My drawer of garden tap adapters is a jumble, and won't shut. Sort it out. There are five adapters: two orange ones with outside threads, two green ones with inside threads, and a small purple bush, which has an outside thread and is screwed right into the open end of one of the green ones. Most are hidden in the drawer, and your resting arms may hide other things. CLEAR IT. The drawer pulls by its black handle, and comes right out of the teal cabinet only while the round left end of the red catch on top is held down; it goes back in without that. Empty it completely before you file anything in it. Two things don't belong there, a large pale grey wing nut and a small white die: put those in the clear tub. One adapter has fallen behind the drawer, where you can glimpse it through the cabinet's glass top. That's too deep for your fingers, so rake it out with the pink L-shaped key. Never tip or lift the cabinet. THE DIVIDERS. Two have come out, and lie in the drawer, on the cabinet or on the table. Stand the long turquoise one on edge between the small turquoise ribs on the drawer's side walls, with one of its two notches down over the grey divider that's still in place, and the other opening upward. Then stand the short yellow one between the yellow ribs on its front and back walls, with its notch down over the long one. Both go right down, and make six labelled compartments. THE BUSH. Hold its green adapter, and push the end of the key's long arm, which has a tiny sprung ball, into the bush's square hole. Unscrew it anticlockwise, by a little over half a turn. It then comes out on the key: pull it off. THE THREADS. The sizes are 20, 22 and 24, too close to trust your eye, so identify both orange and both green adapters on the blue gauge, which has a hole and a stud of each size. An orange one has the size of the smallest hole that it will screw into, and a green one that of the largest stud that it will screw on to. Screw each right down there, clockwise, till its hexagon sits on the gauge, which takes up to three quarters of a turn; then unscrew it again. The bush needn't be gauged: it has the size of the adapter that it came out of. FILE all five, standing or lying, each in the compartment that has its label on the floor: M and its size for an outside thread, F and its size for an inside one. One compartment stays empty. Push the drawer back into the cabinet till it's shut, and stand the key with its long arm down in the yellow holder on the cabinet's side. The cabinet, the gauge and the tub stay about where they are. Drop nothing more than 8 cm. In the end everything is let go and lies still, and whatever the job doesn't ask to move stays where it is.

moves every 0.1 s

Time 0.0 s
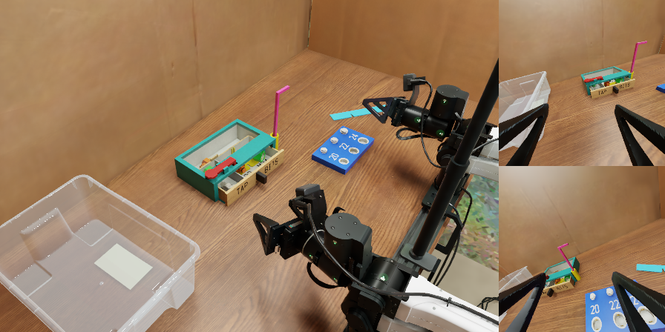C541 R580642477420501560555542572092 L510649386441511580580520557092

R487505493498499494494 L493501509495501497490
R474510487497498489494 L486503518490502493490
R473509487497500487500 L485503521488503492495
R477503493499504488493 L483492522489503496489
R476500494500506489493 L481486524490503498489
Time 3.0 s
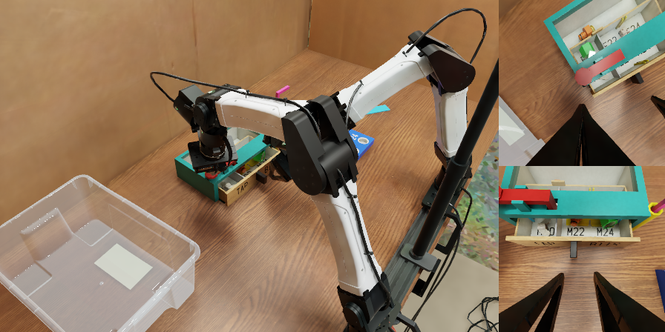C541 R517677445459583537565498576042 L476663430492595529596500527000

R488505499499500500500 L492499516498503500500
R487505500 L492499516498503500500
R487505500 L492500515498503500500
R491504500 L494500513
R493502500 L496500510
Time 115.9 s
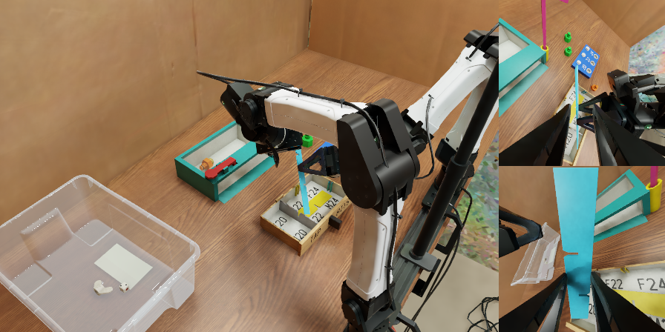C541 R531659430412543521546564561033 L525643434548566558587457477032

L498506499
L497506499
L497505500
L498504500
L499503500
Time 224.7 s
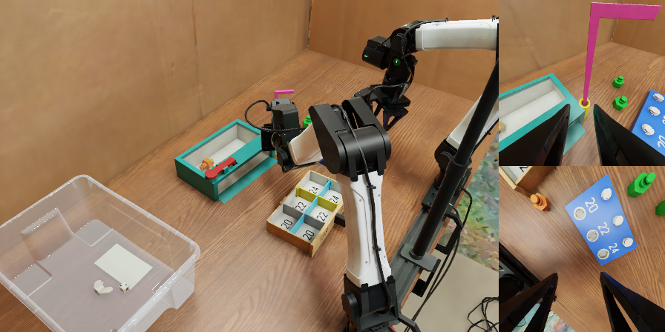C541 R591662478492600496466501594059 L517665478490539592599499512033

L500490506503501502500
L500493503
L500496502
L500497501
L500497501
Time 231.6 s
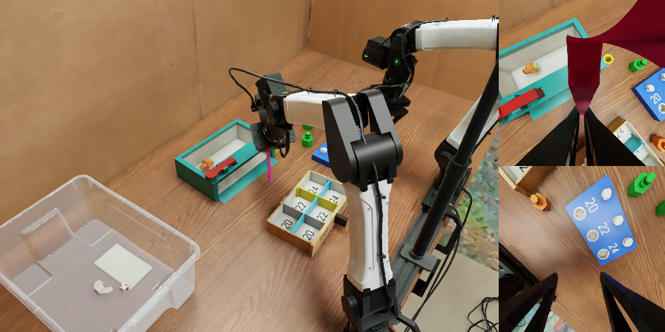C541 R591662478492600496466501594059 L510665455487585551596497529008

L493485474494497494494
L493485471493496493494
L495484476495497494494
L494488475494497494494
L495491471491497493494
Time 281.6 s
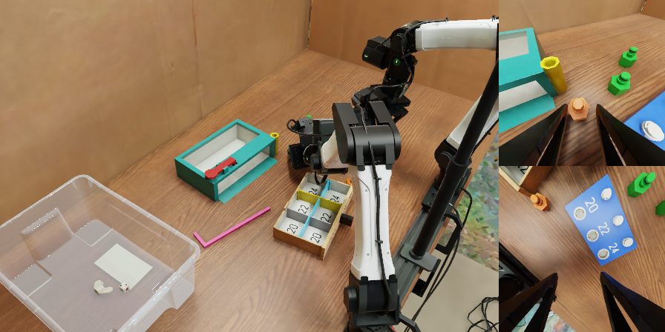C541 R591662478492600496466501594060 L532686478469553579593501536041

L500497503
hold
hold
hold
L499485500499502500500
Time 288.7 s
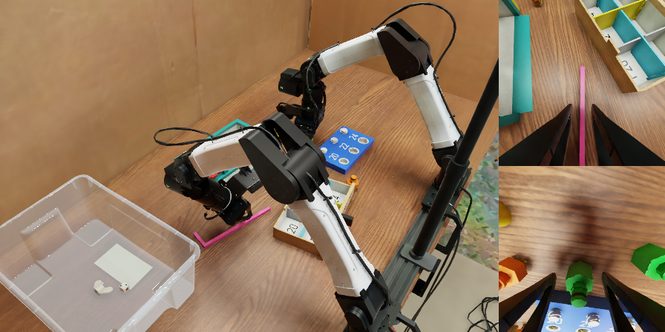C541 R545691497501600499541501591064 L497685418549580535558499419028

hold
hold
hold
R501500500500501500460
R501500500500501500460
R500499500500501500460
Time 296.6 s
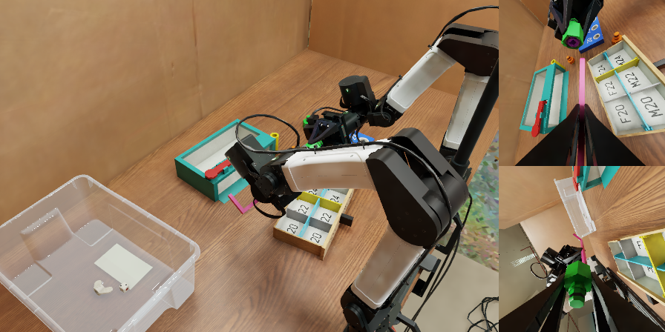C541 R538654441425515435532593484032 L518658420524562575562549439008

R504508487488501494490
R504508488489501495490
R503509492491501494490
R502510496493502493490
R501508499496502495490
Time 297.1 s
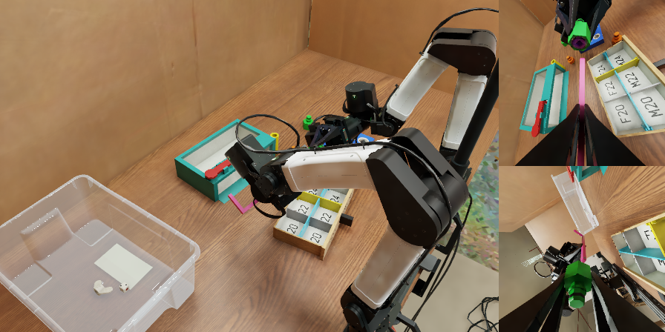C541 R539654437425509434534590474032 L518658420524562575562549439008

R501506499498501497490
R501506499
R501506499
R501506499
R501503500
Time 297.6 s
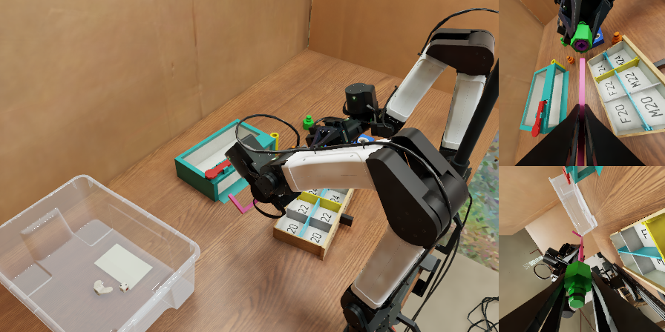C541 R539656437425510435536589472032 L518658420524562575562549439008

hold
hold
hold
R500500500495501496490 L499500501504500503494
R500500500490501492490 L500500502508500506494
R500501500486502488490 L504504499509499506494
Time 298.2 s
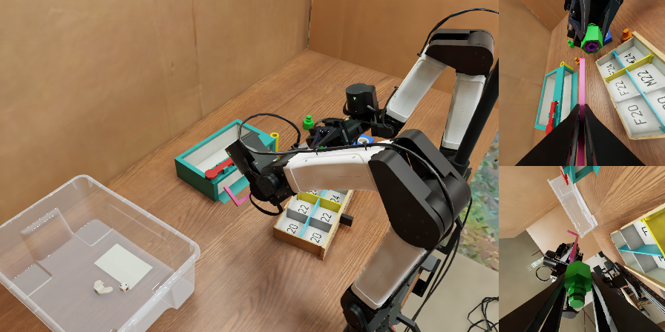C541 R539656437425510435538587469032 L515655422519558579558558443008

R500501500484502485490 L509512494507499504494
R500500500488502489490 L510515493506499503494
R500500500493501493490 L509515494506499503494
R500499500496500496490 L509514494506498503494
L509515494506498502494
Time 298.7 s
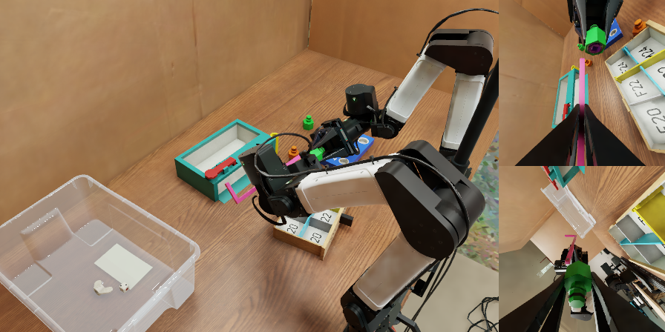C541 R539657437425510435547577458032 L516654423511544589548576456008

L509516493506498502494
L508517493506498502494
R500498500 L508517494506498502494
R500497500 L508518494505498502494
R500497500 L507521493
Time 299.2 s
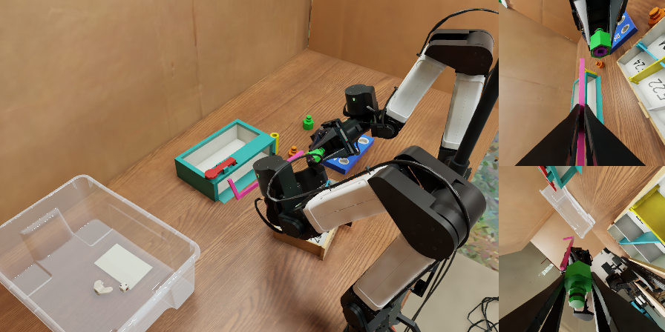C541 R539657437425511435548576457032 L517653424506529596538588471008

R500497500 L506524492496498495494
R500497500 L504521493495498495494
R500497500 L504519494495498495494
R500496500 L504520494495498495494
R500497500 L503520494495498495494
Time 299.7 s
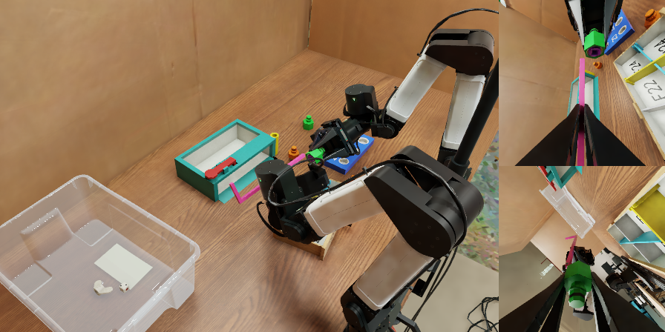C541 R539657437425511435548576457032 L517654423506529595539587471008

R499497500 L502516495496498496494
L500508497498498498494
L499503498
L498502499
hold
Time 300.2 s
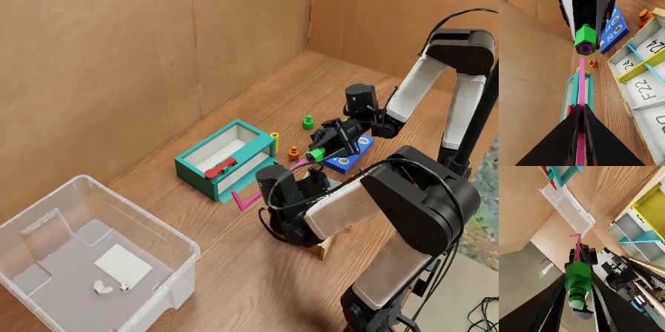C541 R539656437425510435548576457032 L518658422506532595542585469008

hold
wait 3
L502499499499500501494
L505497498
L506496498
L507493501501501503494
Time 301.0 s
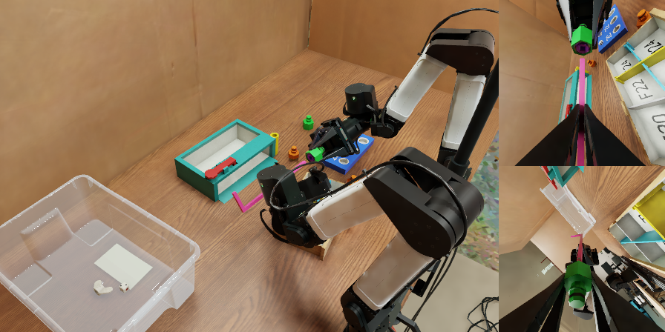C541 R539656437425510435548577457032 L519659422505533594543584468008

L508494503
L506496503
L504496501
L502495501
L502495501
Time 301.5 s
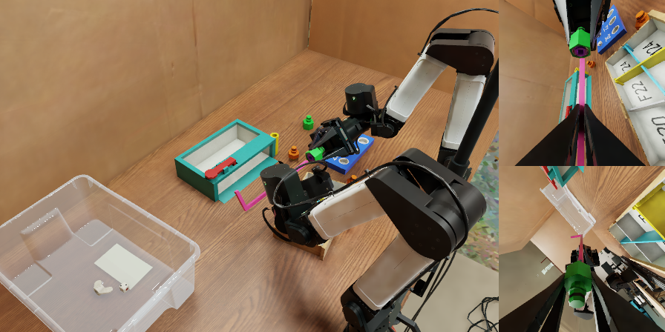C541 R539656437425510435548577457032 L520659422505534594542585467008

L502495501
L502495501
L502495500
L501497500
hold
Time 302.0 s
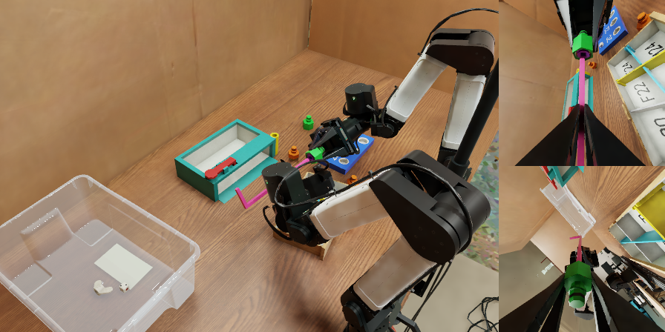C541 R539656437425510435548577457032 L520657422505533594541586468008

hold
hold
L502501501
L504501503
L505501504
L504500504
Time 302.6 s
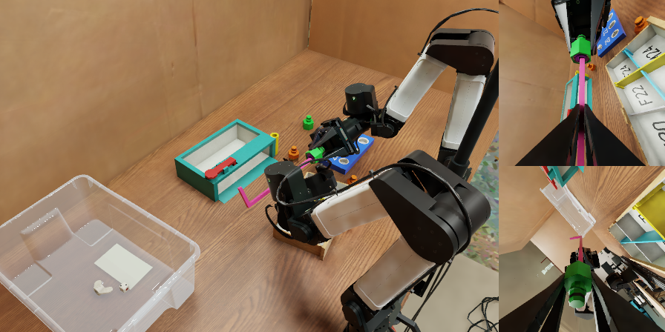C541 R539656437425510435548577457032 L522658423506533594541585467008

L503499504
L503499504
L504498505
L506498505
L506498505
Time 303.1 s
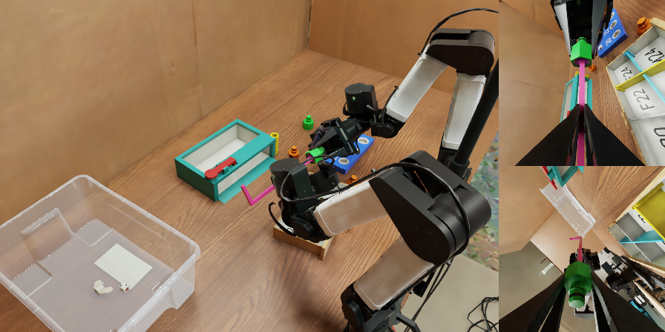C541 R539656437425510434548576457032 L524658425505534594541585467008

L506498505
L506498505
L507498505
L506498505
L506498504
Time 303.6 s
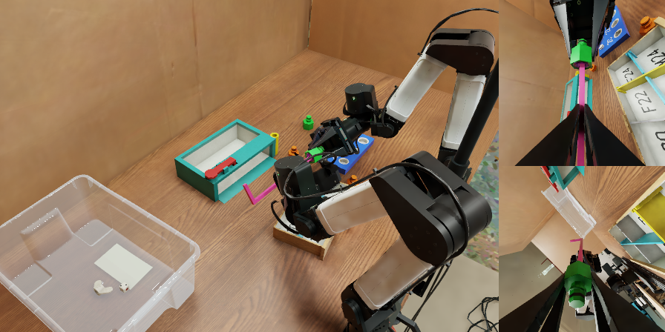C541 R539656438424511436548576457032 L524657426503534594542585468008

R502500498 L507498503501503500494
R502500498 L507498503501504500494
R502500497 L507498503501504500494
R502500498 L507498503501504500494
R502500498 L507498503501504500494
R502500498 L507498503501504500494
R502500498512497512490 L506498502501504500494
R502500498525495522490 L505498501501504500494
R502500498535494531490 L504499500501504500494
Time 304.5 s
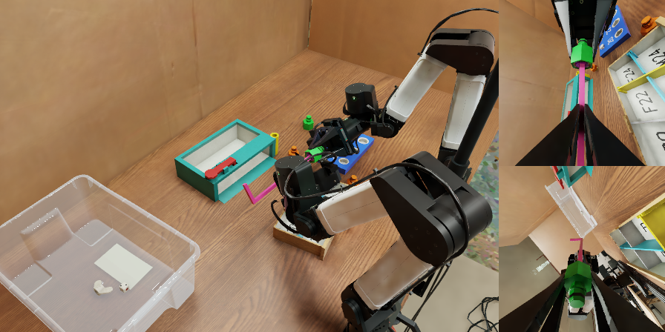C541 R538656438424510435540586467032 L524657426502534594542585468008

R502501498541494536490 L503499499501504500494
R502501498543493539490 L503500499501504500494
R502501498545493540490 L502500498501504500494
R501502498546493540490 L502501498500504500494
R501503498546494540490 L502502498500503500494
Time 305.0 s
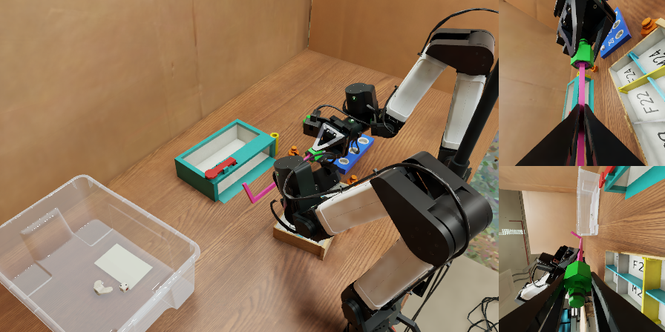C541 R538655438425510435498598518032 L524656426503533594541586469008

R501503499546494541490 L502503498
R501503499546494541490 L502503498
R501503499546494540490 L503503498499503500494
R502504498546493540490 L503505498499503499494
R502504498546493540490 L503505498499503499494
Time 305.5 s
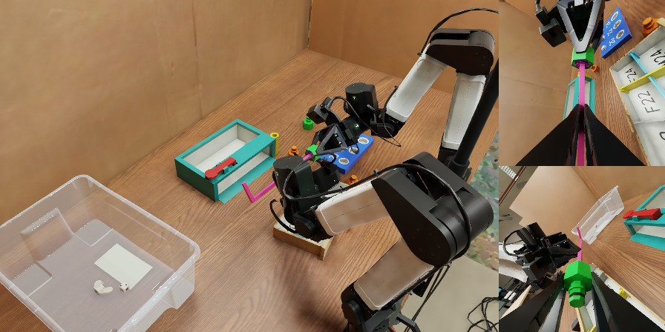C541 R538655438425510435454563563032 L524656426503532595541586470008

R501504498546493540490 L503505498499503499494
R501504498545493540490 L503505499499503500494
R501504499545493540490 L502505498
R501505499545493539490 L502505498
R501505499545493539490 L501505499
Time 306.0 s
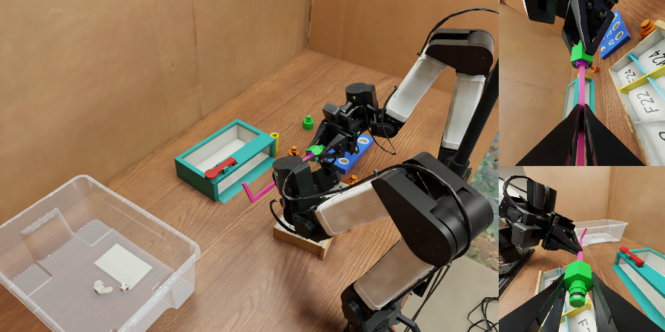C541 R539654437425511435434495575032 L524656425505532595541586469008

R501504499545493540490 L501505499
R500504499545493539490 L501505499
R500504500545493539490 L500504499
R500503499545493540490 L501504499
R500502499545493540490 L500502499
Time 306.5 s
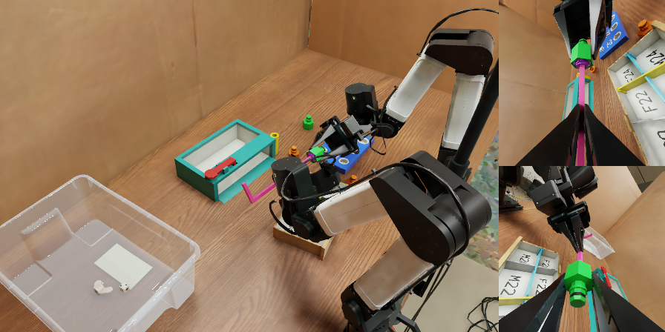C541 R539655437425511435444436553032 L524656425506532595540586468008

R500502499545493540490 L500502499
R500502499545493540490 L500502499
R499501499545493540490 L500502499
R499501500545493540490
R499501500546493540490
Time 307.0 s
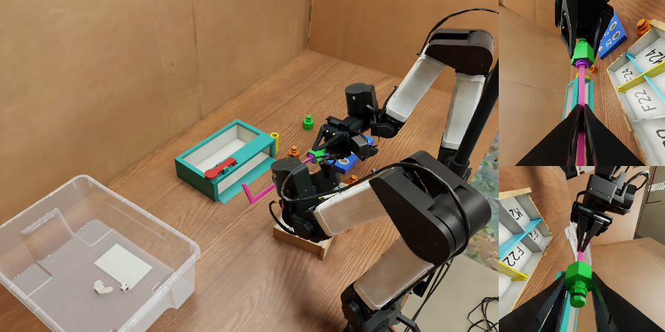C541 R539655437424511436486401498032 L524657425506533594540586468008

R499501499533495529490
R499500499521496518490
R499500500510498509490
R499500500506499505490
R499499500503499503490
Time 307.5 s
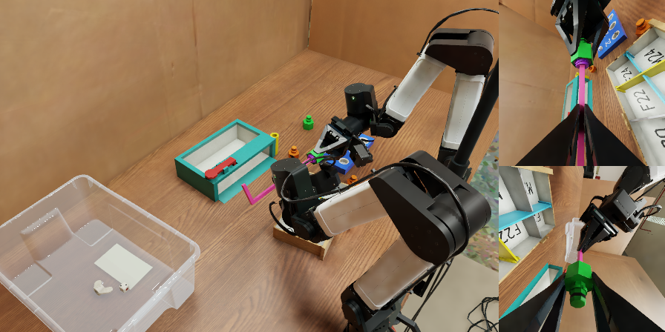C541 R539656437425512435505403476032 L524657425506533594540586468008

R499499500502499502490 L496500497
L493500494
L491501492
L490502491
R499502503 L488502492
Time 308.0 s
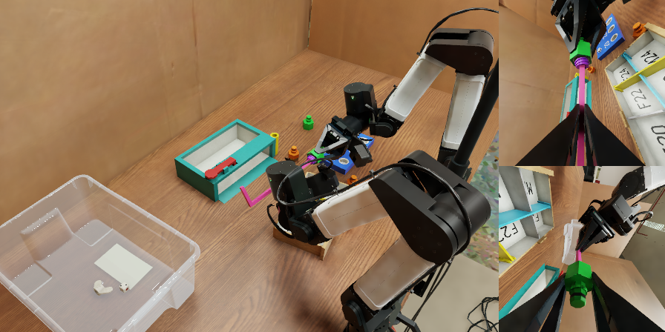C541 R539655436426511433509404475032 L523657423508532594542585467008

R499502503 L488502492
R500503502 L488500493
R500503502 L488499493
R500503502 L490499494
R500503502 L492498496
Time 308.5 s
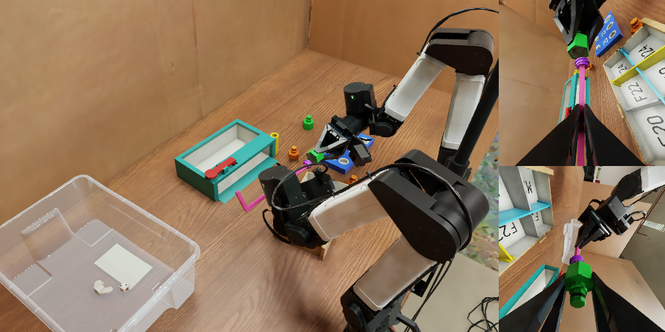C541 R539655436426511434509404474032 L521659421509533594542585467008

R500503502 L493498498
R500503502 L493498498
R501503501 L492498498500497502494
R501502500 L494498499
R501502500 L496498500
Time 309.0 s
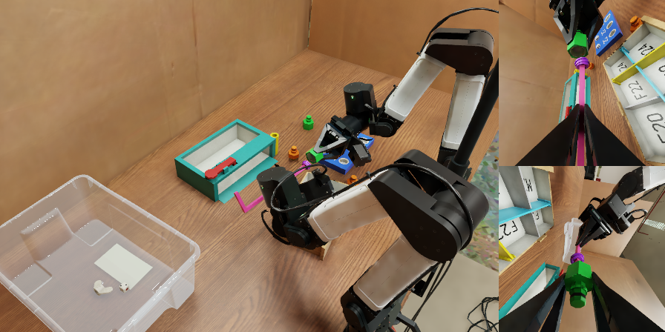C541 R539655436425511435508404474032 L520659420508533594541585467008

R502502500 L496498500
R502502499 L496498500
R502502499 L496498500
L498497500
L498497501
L499498501
